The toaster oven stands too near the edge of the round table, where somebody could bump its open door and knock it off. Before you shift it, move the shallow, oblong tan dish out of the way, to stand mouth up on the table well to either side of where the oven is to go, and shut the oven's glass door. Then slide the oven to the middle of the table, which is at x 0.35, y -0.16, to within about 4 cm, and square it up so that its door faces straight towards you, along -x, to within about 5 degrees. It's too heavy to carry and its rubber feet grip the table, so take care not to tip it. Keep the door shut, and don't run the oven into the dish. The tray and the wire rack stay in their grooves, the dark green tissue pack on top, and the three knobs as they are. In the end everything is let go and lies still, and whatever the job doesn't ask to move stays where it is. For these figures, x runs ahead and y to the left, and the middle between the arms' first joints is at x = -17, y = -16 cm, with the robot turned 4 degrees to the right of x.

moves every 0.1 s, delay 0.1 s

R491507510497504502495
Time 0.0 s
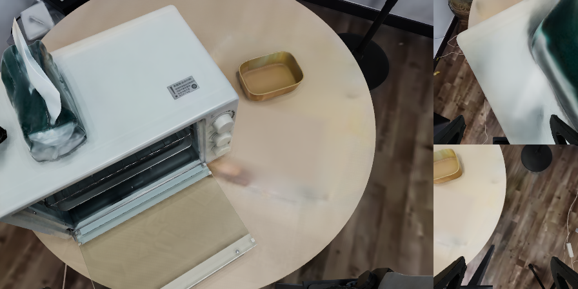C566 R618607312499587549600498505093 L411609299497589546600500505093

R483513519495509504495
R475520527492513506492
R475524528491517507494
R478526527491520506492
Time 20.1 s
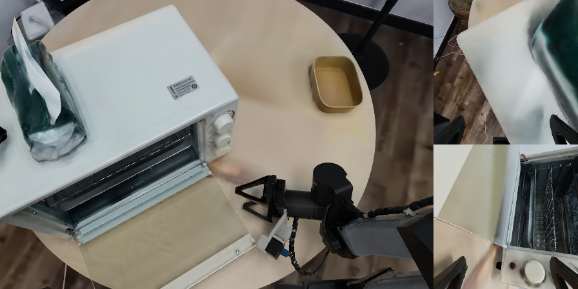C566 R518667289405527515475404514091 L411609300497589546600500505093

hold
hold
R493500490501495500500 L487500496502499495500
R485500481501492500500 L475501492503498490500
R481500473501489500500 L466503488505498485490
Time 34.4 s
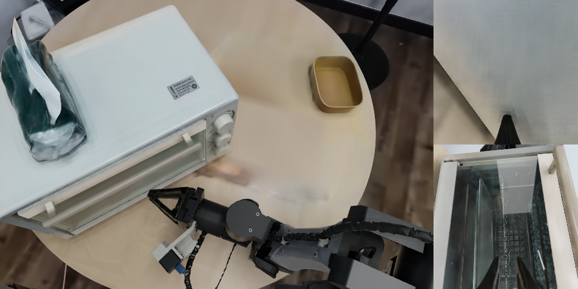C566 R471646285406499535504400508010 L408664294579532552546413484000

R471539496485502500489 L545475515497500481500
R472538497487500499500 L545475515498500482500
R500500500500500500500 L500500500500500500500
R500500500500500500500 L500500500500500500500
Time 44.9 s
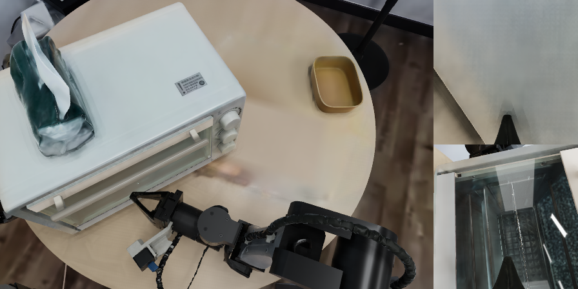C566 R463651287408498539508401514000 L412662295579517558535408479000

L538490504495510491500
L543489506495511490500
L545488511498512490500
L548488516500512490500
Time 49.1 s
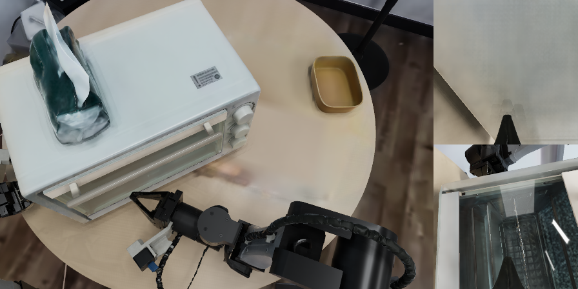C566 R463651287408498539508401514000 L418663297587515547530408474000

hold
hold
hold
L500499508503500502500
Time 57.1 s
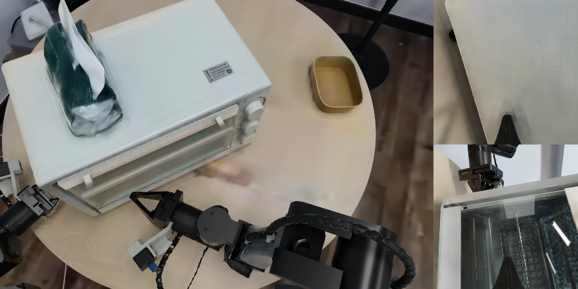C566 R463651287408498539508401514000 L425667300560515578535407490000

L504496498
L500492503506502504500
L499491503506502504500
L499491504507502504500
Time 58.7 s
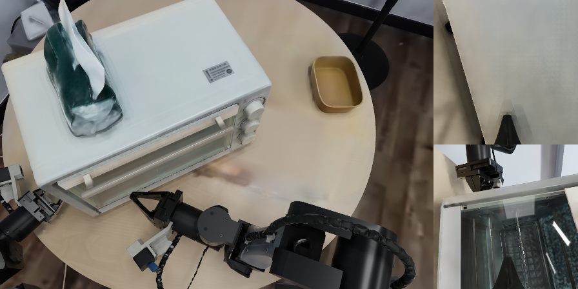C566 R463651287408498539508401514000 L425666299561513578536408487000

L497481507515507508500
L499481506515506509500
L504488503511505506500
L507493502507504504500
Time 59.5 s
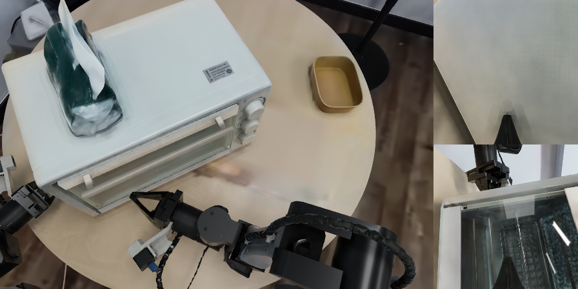C566 R463651287408498539508401514000 L424660302564507576543414472000

L536490499506519502500
L500500500500500500500
L500500500500500500500
L499500495
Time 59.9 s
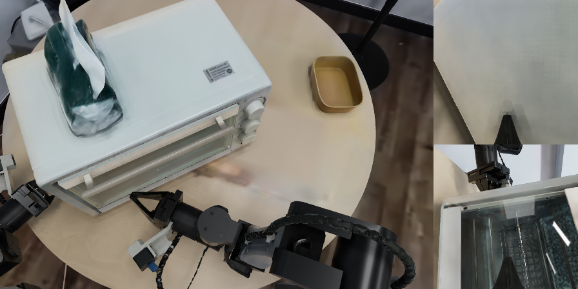C566 R463651287408498539508401514000 L423660303564507577543414472000

L499500495
L499500495
L500500496
L499500498
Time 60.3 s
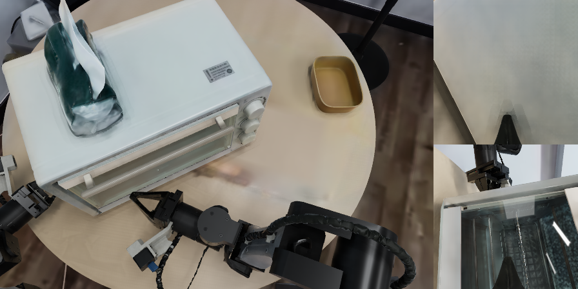C566 R463651287408498539508401514000 L424661302565507576542414472000

L499499498
L498499499
L498499499
L498499500
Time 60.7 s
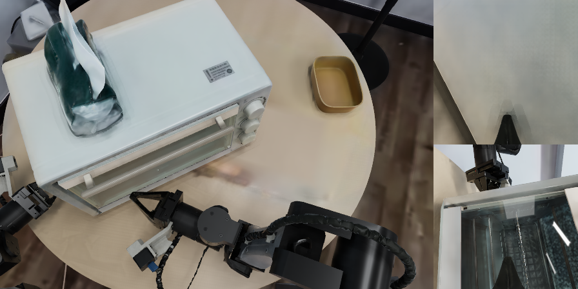C566 R463651287408498539508401514000 L424661301566507575541414471000

L498499500
hold
hold
hold
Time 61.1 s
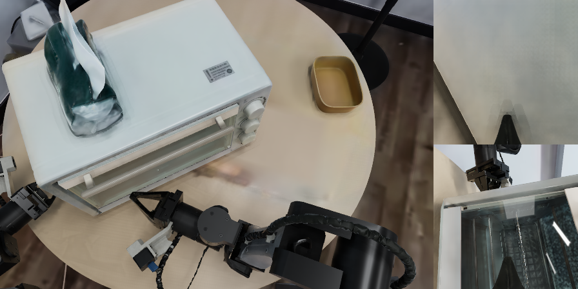C566 R463651287408498539508401514000 L424660301565507575542414471000

hold
L503501500498500498500
L506502500496501497500
L508501500496503497500
L510501499497504497500
L516498498499508498500
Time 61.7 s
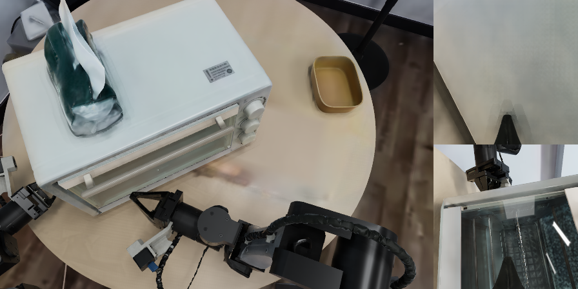C566 R463651287408498539508401514000 L424660301566507575540413472000

L524496497501512499500
L530495500502516499500
L537493503503519499500
L539494514504523500500
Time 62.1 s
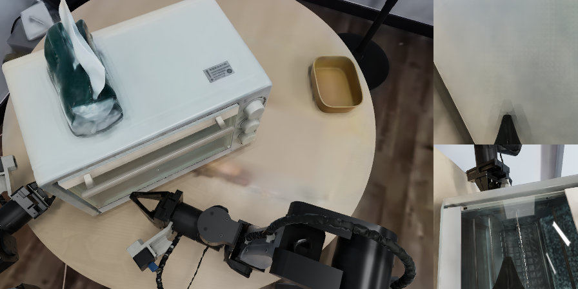C566 R463651287408498539508401514000 L424660302566507575541413473000

L500500500500500500500
L500500500500500500500
L504501491
L505501496
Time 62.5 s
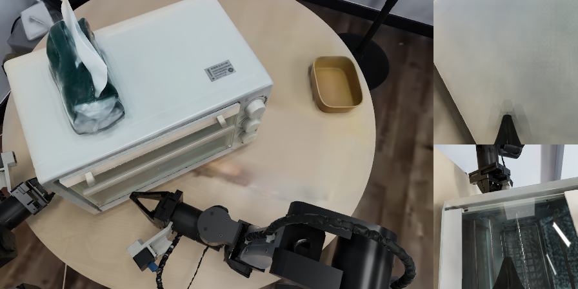C566 R463651287408498539508401514000 L424660303567507574541414472000

L504502497
L504501498
L507503496497501498500
L510504495495500497500
L511504495496500497500
L511503497497501498500
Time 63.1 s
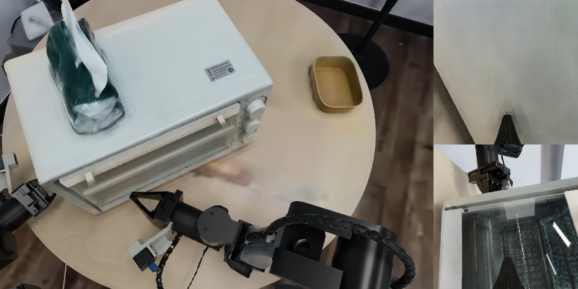C566 R463651287408498539508401514000 L425660302566508574541413473000

L512501498498503498500
L514500498498505498500
L519499497499508498500
L524497496500511498500
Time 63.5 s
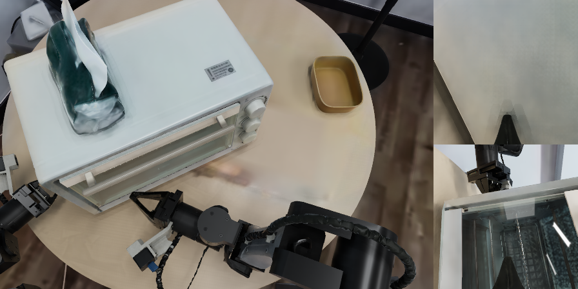C566 R463651287408498539508401514000 L425660302566508575541413474000

L527496495501513498500
L531495494502515497500
L533494493502517497500
L536493492503518497500
L537493494502519498500
L538493495503520498500
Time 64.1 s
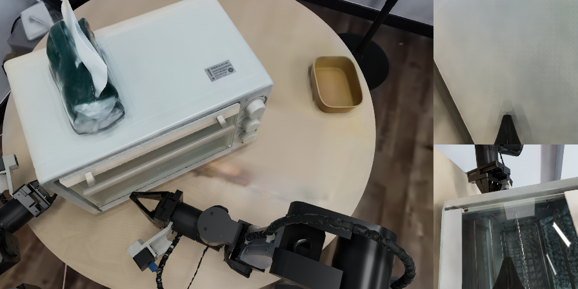C566 R463651287408498539508401514000 L425660302565508575541413474000

L538493497503520498500
L538493497503521498500
L500500500500500500500
L500500500500500500500
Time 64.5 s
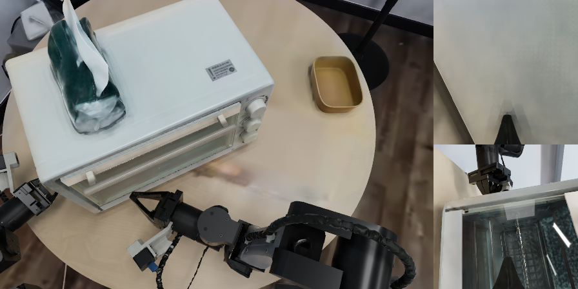C566 R463651287408498539508401514000 L425660303566508575541413473000

L501500494
L502500494
L502500495
L502502496
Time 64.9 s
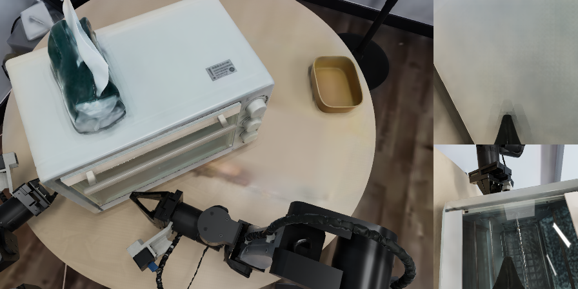C566 R463651287408498539508401514000 L425659302566508574542414472000

L502503497
L501502498
L501501498
L501501498
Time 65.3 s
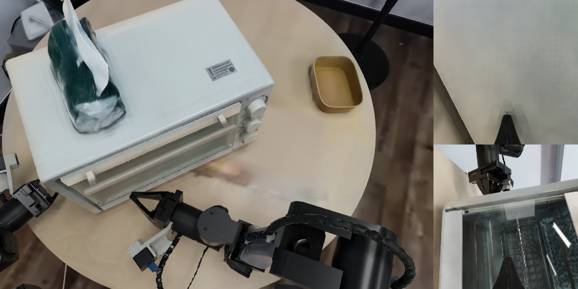C566 R463651287408498539508401514000 L425660302567508574541413472000

L498501497499498501500
L494501496499496503500
L495501497497496504500
L497503499495497503500
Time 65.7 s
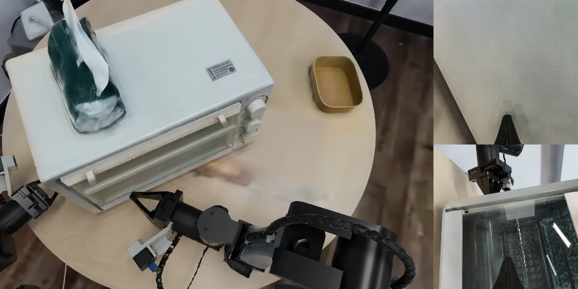C566 R463651287408498539508401514000 L425659301565509575543414473000

L498506501493498502500
L497506503492498503500
L497506504492499503500
L498505503492500504500
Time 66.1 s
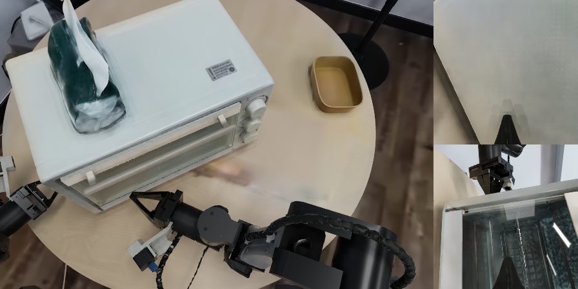C566 R463651287408498539508401514000 L424659301564514575546414477000

L499506503491502504500
L499506501491503504500
L501506501491504504500
L503507499491506504500
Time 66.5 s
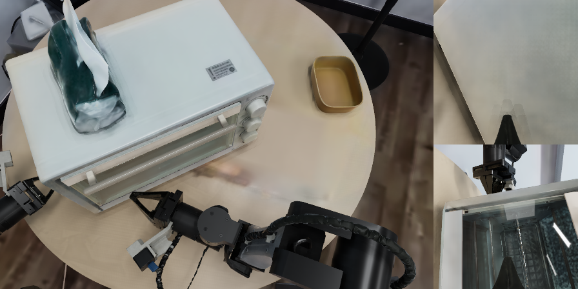C566 R463651287408498539508401514000 L423659302565521573549415481000

L504508498491508503500
L504508498491509503500
L505508497492511502500
L507508495492512501500
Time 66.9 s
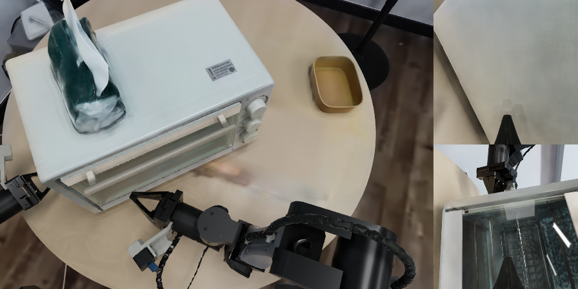C566 R463651287408498539508401514000 L422659303568526568551416481000

L507507495494513500500
L508506493494514499500
L509505493496514498500
L509504492496515496500
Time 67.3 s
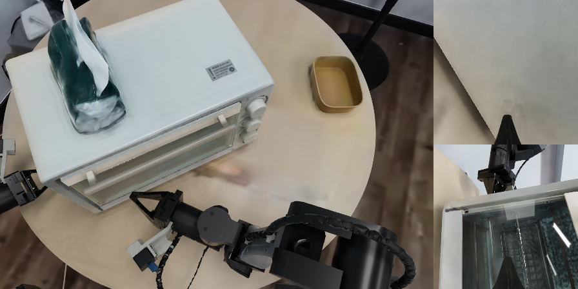C566 R463651287408498539508401514000 L421661304576528559549416477000

L510502492497514494500
L510501492498514493500
L512499492498513491500
L513498493499513490500
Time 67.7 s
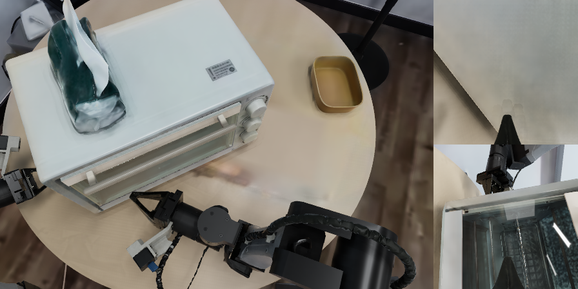C566 R463651287408498539508401514000 L421663304582525551544415471000

L514496494499512489500
L513495494499511487500
L511493494498508489500
L509492495497505492500
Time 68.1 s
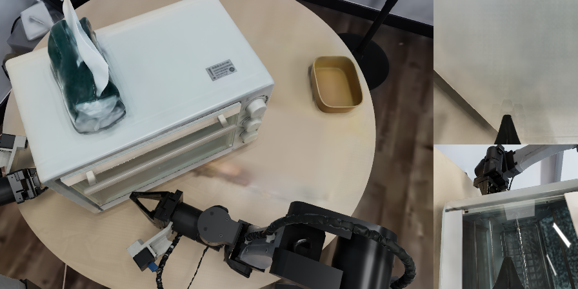C566 R463651287408498539508401514000 L423664304589517541533413463000

L508490496496503494500
L507491497495502495500
L506492498494501495500
L505493498494501495500
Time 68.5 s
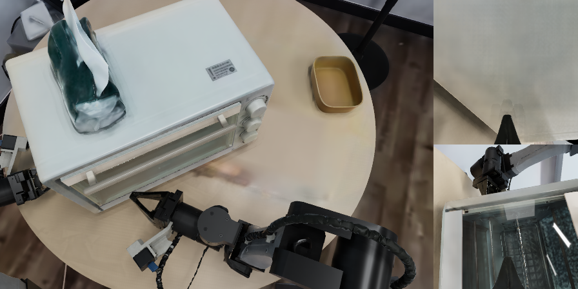C566 R463651287408498539508401514000 L424663303590515540531413462000

L505494499495501496500
L503495499496501497500
L502498499497500497500
hold
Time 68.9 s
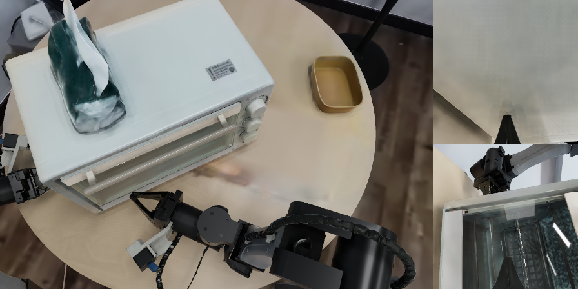C566 R463651287408498539508401514000 L425662303591514539529411464000

hold
L500502500
L500502500
L500502500
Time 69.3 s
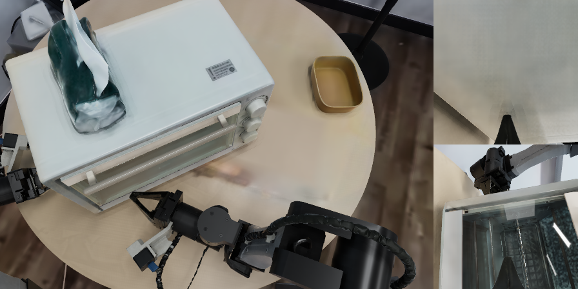C566 R463651287408498539508401514000 L425661303591513539527410465000

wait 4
L502501501
L504500502
L507500502500501500500
L509500501499502500500
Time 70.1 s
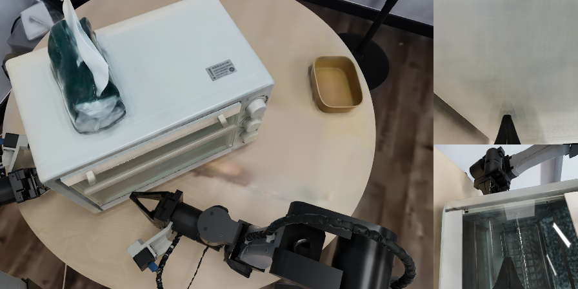C566 R463651287408498539508401514000 L426662303591512539527410465000

L514498499498503498500
L521497499497505497500
L529495498496506496500
L537494497494508494500
L542493498494509494500
L547492499494510494500
L551489505495511494500
L555486510497512494500
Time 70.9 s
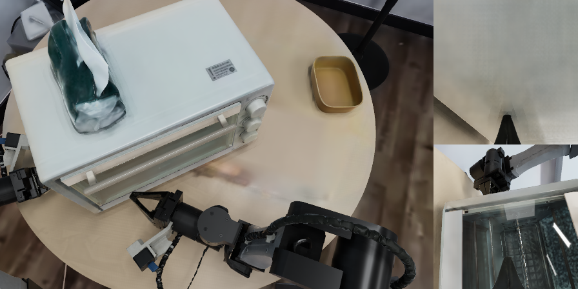C566 R463651287408498539508401514000 L426662303591512539527410466000

L560483516498514494500
L563481520500514494500
L500500500500500500500
L500500500500500500500
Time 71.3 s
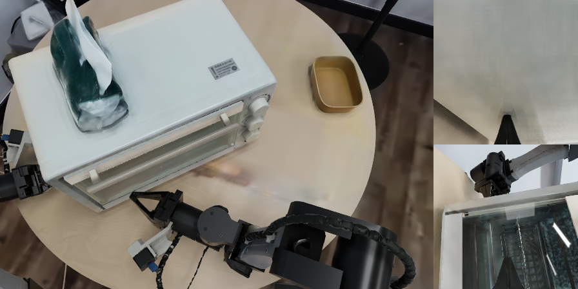C566 R463651287408498539508401514000 L428661305593512534525410464000

L497502494
L499500495
L498500495
L499500496
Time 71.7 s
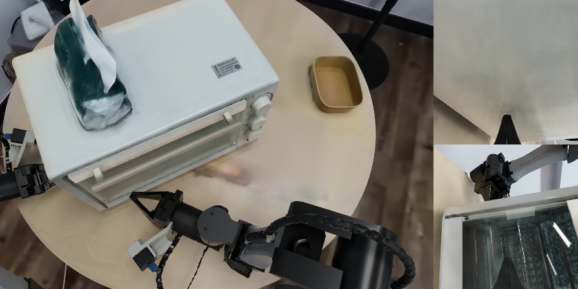C566 R463651287408498539508401514000 L427662305593512535525410463000

L499500496
L502499496505502504500
L504499496512504509500
L507498496513505510500
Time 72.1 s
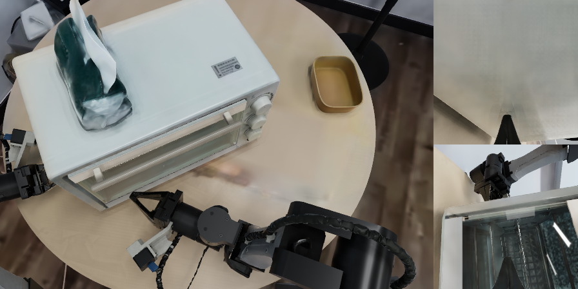C566 R463651287408498539508401514000 L428662304593512535525411462000

L509496497513505510500
L515494497508506506500
L521494496504507502500
L528493494499508498500
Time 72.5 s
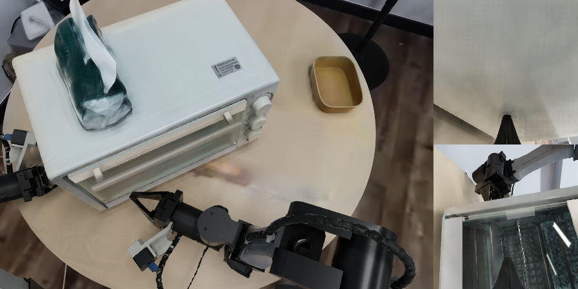C566 R463651287408498539508401514000 L429662304593514534529416455000

L536491492497510496500
L542491492497511496500
L547490492497511495500
L552490495499512494500
L556490499502513494500
L560491501503514493500
L500500500500500500500
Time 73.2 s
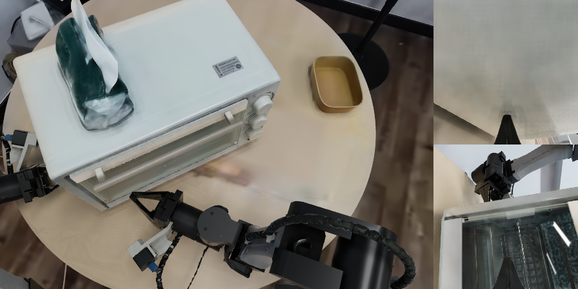C566 R463651287408498539508401514000 L430662303593512534528415454000

L500500500500500500500
L497499498
L502498498
L501498498
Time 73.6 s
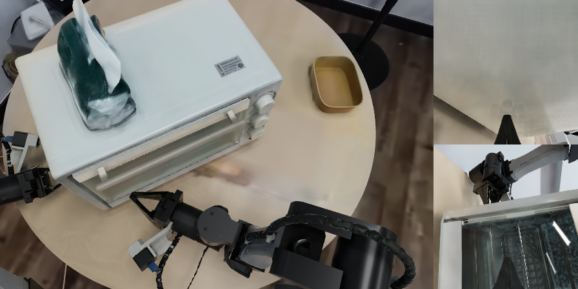C566 R463651287408498539508401514000 L429662303593512534528415455000

hold
hold
hold
L504498500503502503500
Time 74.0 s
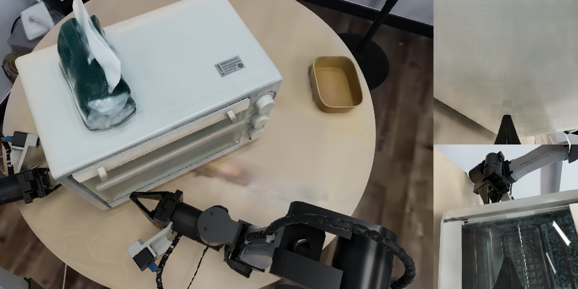C566 R463651287408498539508401514000 L429662303593512534527415454000

L507496502507503505500
L510496502506503504500
L512495501505503503500
L515493500502503501500
L521492498500504499500
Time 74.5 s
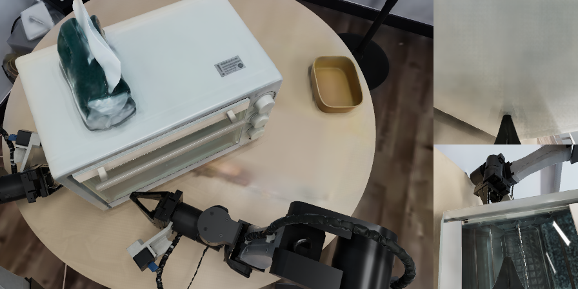C566 R463651287408498539508401514000 L431662303594513532528417451000

L528491497499506497500
L535490496497508495500
L539489495497508495500
L543488495497509494500
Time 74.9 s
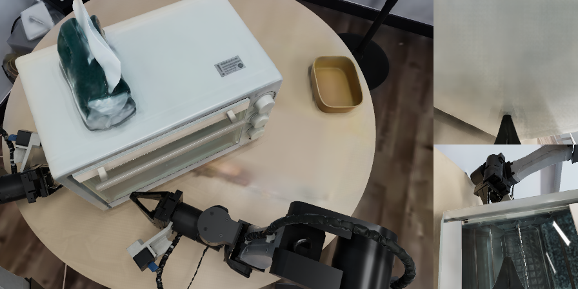C566 R463651287408498539508401514000 L431662303594513532528417451000

L547489497498509494500
L550490498499510493500
L552489501500511493500
L500500500500500500500
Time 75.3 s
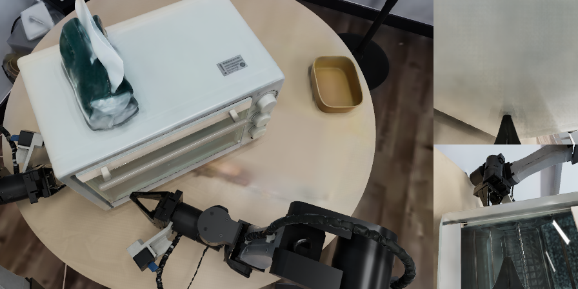C566 R463651287408498539508401514000 L432662303594512532527417451000

L500500500500500500500
L498500500
hold
hold
